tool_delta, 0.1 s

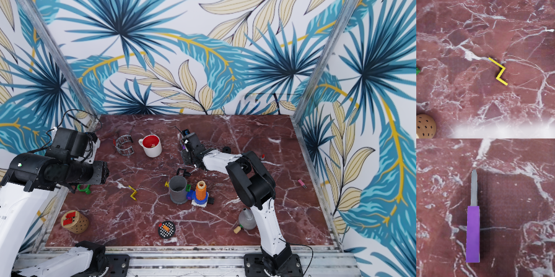R -79 833 573, -30 71 63, 90 -1 44, 27. L -341 599 329, -2 89 46, 100 2 1, 51. Camera 883, 1 78 62, 100 -1 0

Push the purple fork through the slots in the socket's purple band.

R502496501501501499499 L511503500499504499501
